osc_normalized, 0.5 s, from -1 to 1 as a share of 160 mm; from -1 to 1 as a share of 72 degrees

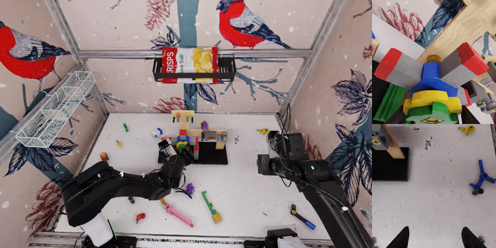R 249 -287 214, 60 0 -80, -1 -100 0, 59. L 358 36 152, 97 -16 -20, 0 -76 65, 63. Camera -120 -6 802, 70 4 -72, 3 -100 -2

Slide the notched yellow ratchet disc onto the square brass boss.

[0.000, 0.000, 0.000, 0.000, 0.000, 0.000, -0.29, 0.080, 0.000, 0.002, 0.000, 0.000, 0.000, -0.13]
